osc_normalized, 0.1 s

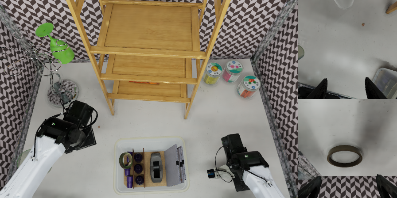R 151 -354 70, 6 -40 -91, 100 9 2, 91. L 255 243 161, 19 10 -98, 32 -95 -4, 60. Camera 15 -3 941, 47 0 -88, -2 -100 -1

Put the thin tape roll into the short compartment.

[-0.004, -0.013, -0.013, -0.009, -0.002, 0.000, -0.95, 0.000, 0.000, 0.000, 0.000, 0.000, 0.000, -0.27]
